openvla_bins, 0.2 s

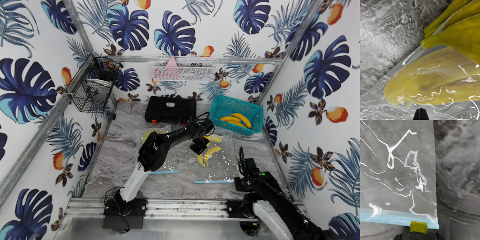R 327 361 820, -2 49 87, 100 3 0, 30. L 129 191 889, 25 67 70, 71 -62 34, 0. Camera 878, 2 -63 -78

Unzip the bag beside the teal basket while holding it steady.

128 128 128 127 128 128 51 128 131 131 128 128 128 0
